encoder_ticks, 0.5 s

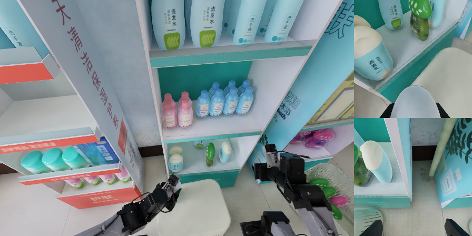R joints -6 36 45 -51 -3 -4, 220 -327 203, 74 -1 -67, -1 -100 0, 73. L joints -64 53 27 -6 -16 -9, 183 67 146, 61 -60 -52, -71 -70 -3, 42. Camera -76 63 884, 68 -4 -73, -10 -99 -3
1982,2453,2554,1472,2010,2007,73,1321,2654,2360,1978,1866,1951,42

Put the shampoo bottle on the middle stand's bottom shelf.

1982,2453,2554,1472,2010,2007,74,1241,2951,2564,2031,1587,1759,0
